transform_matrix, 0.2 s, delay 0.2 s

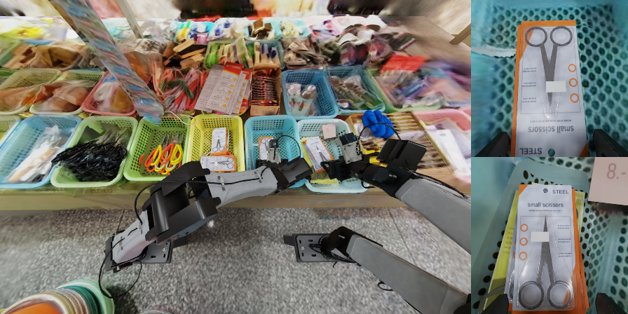R 285 -384 87, 64 10 -76, 27 -96 10, 75. L 311 -153 32, 73 -6 -69, -2 -100 7, 76. Camera 54 -11 575, 46 0 -89, -1 -100 -1
right matrix: 0.717 0.265 0.645 0.285 0.265 -0.959 0.101 -0.384 0.645 0.098 -0.758 0.087; gripper: 0.075
left matrix: 0.688 -0.022 0.725 0.311 0.033 -0.998 -0.061 -0.153 0.725 0.066 -0.686 0.032; gripper: 0.076

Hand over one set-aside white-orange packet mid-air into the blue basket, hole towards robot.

right matrix: 0.734 0.266 0.625 0.282 0.244 -0.962 0.124 -0.380 0.634 0.062 -0.771 0.071
left matrix: 0.679 -0.023 0.734 0.311 0.048 -0.996 -0.075 -0.152 0.732 0.087 -0.675 0.048
